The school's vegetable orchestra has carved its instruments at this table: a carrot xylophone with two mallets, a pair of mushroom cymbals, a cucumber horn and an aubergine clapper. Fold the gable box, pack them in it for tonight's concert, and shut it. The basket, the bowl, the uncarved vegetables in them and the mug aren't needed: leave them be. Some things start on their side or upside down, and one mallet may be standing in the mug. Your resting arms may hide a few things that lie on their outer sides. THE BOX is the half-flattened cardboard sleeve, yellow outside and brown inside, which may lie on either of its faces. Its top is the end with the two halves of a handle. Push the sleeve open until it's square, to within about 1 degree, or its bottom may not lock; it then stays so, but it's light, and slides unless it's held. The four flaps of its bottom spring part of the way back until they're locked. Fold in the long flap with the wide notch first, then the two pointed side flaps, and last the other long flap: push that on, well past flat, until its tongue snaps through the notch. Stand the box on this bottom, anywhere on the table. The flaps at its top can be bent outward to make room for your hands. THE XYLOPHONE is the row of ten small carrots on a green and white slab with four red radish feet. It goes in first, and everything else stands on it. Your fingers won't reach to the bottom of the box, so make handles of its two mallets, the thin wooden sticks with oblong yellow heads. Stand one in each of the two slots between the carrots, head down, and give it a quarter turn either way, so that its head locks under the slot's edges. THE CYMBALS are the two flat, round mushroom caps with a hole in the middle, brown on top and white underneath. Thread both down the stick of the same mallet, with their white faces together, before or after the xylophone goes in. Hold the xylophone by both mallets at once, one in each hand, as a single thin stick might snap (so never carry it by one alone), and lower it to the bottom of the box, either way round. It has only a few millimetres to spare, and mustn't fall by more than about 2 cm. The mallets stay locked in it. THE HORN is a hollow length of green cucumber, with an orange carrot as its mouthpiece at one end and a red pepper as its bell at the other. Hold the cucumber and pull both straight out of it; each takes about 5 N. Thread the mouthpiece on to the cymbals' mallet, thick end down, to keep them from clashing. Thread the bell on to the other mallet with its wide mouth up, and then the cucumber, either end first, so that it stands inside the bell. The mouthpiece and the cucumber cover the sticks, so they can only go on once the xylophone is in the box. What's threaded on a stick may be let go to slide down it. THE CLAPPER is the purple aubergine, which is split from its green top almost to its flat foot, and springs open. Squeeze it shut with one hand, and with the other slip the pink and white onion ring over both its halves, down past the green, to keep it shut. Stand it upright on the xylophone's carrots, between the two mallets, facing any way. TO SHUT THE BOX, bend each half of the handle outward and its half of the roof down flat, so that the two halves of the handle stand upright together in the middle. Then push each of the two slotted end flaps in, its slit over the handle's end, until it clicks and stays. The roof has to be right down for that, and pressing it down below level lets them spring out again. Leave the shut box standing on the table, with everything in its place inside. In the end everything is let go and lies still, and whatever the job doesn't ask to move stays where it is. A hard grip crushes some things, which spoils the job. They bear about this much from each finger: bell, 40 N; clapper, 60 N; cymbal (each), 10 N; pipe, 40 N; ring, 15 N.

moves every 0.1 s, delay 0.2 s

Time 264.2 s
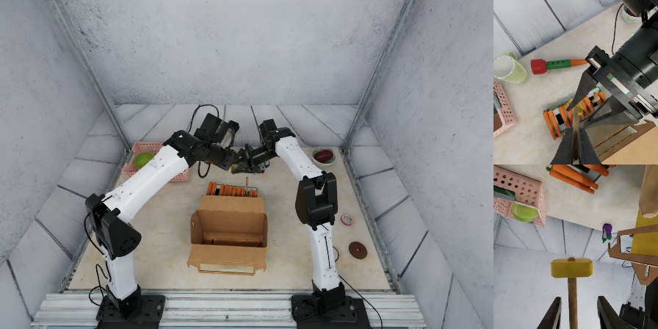C548 R486662390412546488525522406035 L486647389531575558585506447006

R533499506
R532508498500499498500
R530512489504497496500
R526513485509495495500 L492513502496504502494
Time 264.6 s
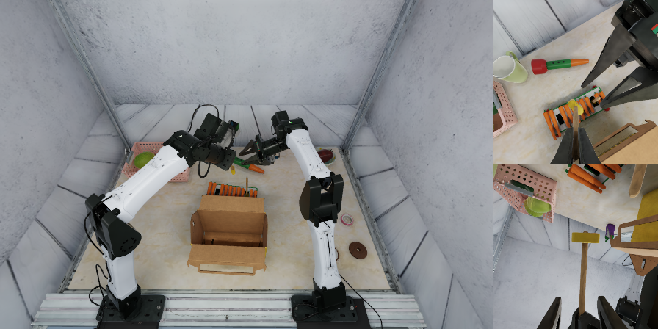C548 R497655394412546493522528407035 L486647389530575558585506447006

R523504484515495494500 L486526506492508504494
R521500486519496494500 L481536509490512505494
R520502487520496493500 L483541509488515505494
R519506491521496492500 L488546507487518505494
